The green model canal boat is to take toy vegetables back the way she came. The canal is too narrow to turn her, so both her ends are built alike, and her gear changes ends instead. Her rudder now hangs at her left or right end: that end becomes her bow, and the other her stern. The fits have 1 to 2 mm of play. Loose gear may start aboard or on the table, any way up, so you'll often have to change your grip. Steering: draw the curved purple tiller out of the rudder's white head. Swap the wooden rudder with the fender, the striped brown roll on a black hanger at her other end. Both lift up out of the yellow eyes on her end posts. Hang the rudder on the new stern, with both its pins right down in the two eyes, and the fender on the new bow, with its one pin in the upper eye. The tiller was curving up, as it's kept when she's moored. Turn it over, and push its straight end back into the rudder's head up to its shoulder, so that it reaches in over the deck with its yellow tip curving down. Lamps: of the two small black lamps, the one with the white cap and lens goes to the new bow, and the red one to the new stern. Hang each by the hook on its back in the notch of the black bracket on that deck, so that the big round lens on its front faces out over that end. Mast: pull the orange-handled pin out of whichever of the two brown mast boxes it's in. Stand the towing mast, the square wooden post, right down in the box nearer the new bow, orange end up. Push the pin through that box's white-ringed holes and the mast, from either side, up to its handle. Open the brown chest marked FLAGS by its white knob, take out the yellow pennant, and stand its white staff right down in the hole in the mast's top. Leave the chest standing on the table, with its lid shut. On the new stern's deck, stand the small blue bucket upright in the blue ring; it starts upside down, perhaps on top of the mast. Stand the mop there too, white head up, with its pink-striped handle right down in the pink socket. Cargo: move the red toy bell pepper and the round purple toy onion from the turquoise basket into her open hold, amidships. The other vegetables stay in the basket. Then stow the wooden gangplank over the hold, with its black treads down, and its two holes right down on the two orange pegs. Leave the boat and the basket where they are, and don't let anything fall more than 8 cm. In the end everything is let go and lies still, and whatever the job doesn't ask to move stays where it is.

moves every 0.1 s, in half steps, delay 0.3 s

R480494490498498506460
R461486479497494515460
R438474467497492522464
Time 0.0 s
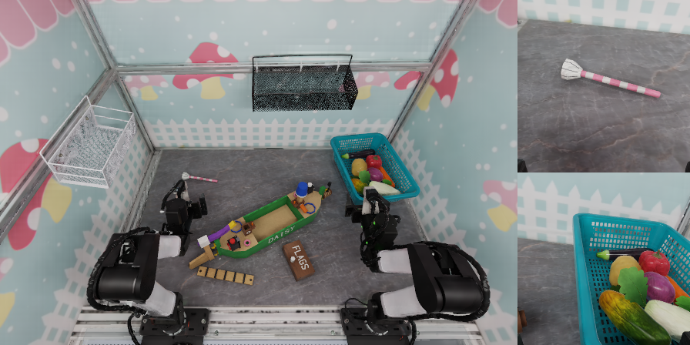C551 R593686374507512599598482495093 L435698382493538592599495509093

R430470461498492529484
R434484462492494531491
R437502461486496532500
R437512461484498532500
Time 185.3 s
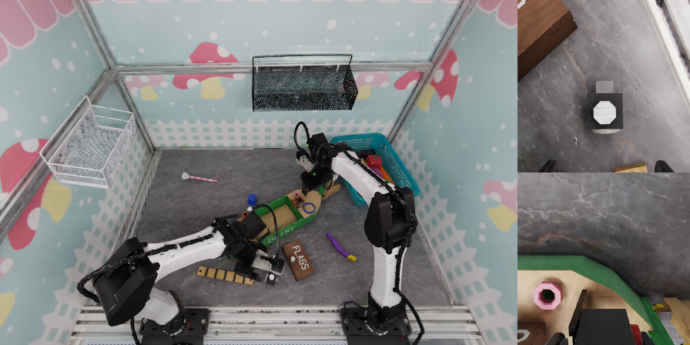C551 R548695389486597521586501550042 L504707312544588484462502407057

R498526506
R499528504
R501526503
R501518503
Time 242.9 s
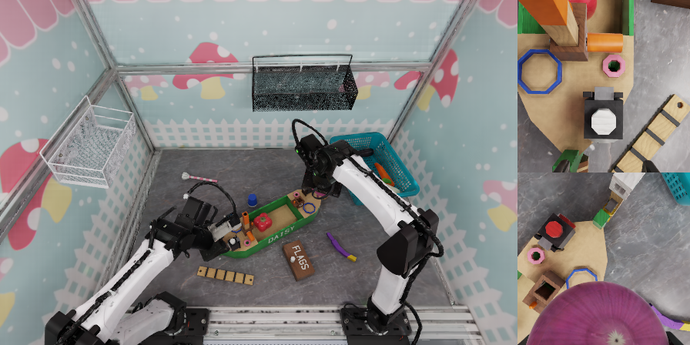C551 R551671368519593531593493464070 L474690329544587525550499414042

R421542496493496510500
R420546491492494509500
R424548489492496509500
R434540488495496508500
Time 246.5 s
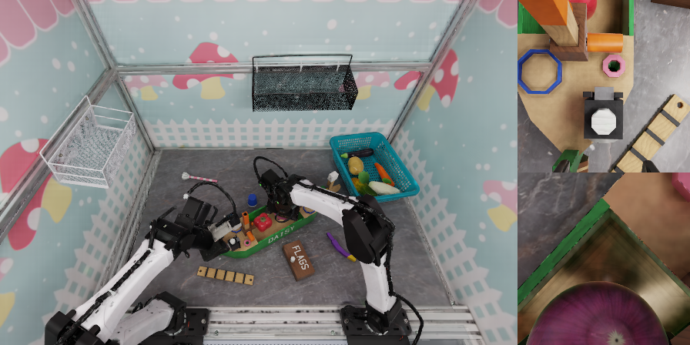C551 R523710367503597525596504473070 L474690329544587525550499414042

R504498498
R504498498
R504498498
R504498498
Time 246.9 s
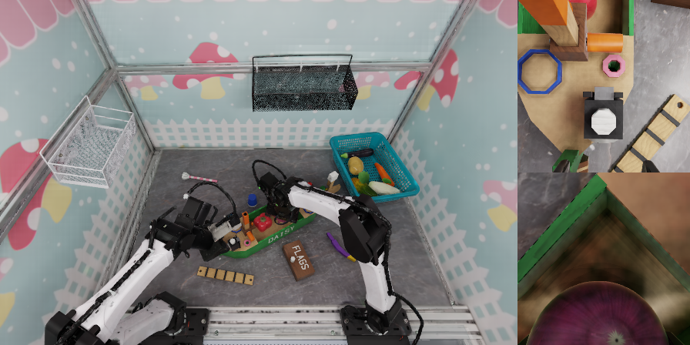C551 R523713366504597523596502473070 L474690329544587525550499414042

R504498498
R504498498
hold
hold
hold
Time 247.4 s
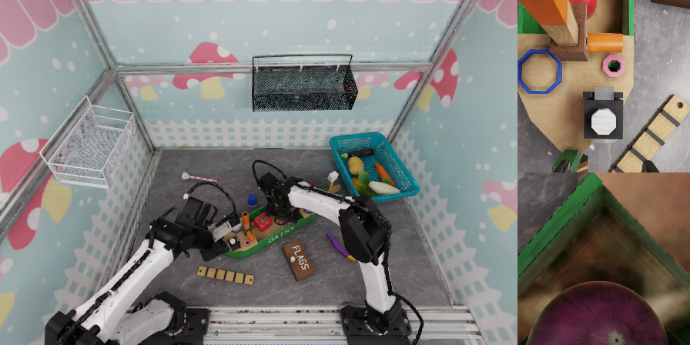C551 R523713366505597523596501473070 L474690329544587525550499414042

R502498501503500499514 L485494509500492500500
R500498500503500499508 L469488518500484500500
L447478530500472500500
R504498498 L435470537500466500500
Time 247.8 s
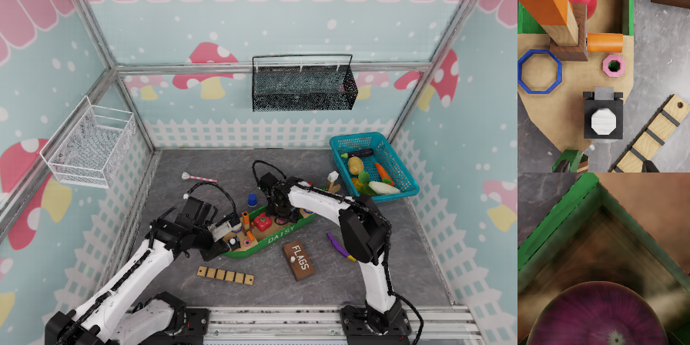C551 R523713366505597523596502473074 L474690329543587525551499414042

R504498498 L455472525500476500500
R504498498 L451482521500476500500
L445492519497474501500
R502482494 L431498522498468499500
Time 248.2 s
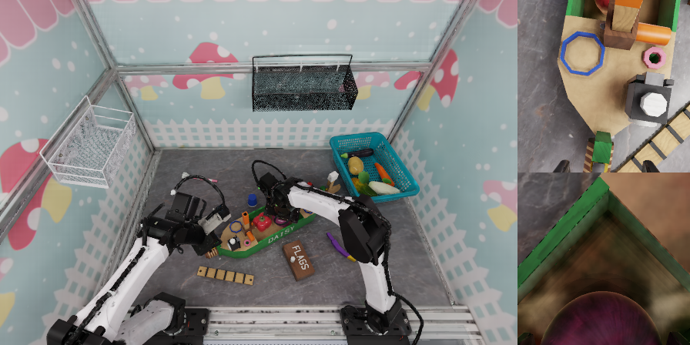C551 R522713367505597524596502473078 L465687335538586533566500425042

R499464490497500501500 L435500520500470500500
R496444483 L447506516500474500500
R495426478 L454512513500478500500
R486408470498488503500 L461516508500482500500
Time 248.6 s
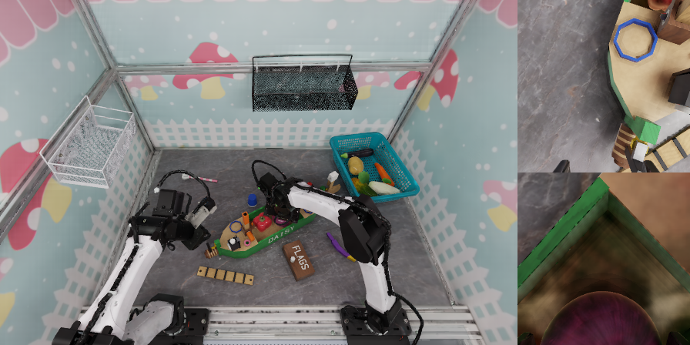C551 R523713367505597524596502473078 L456686338533587537576499435042

R474396466499478509500 L466516509500484500500
R474410474501478510500 L478512507503490499500
R470414466500470512500 L483508511503492499500
R470418459497462512500 L485508509503494499500
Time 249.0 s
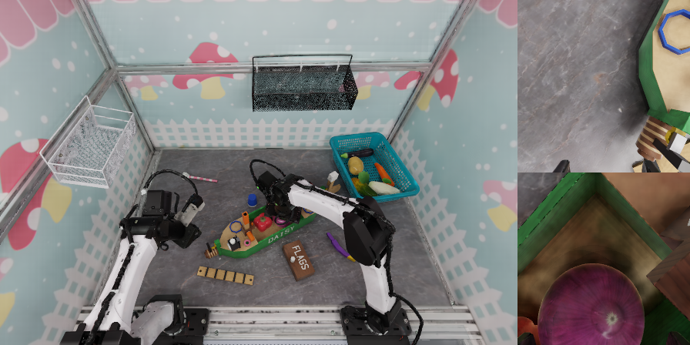C551 R523706362507597521597498475078 L448688340528587540584499446042

R469424460497460512500 L487506508503494499500
R465418455500456514500 L491506506
R462414449500452514500 L497506505
R466426457500458514500 L499504504
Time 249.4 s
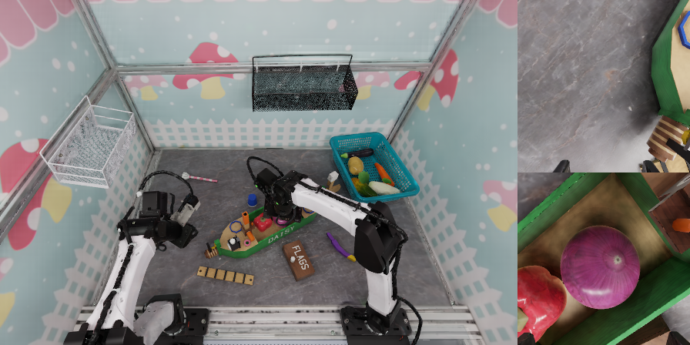C551 R521695355503598519599499490078 L445689341525587542587499450042

R456438454502454511500 L499504504
R449452450503450509500 L501504503
R437460440507442507500 L501504503
R430464435507438507500 L501504503
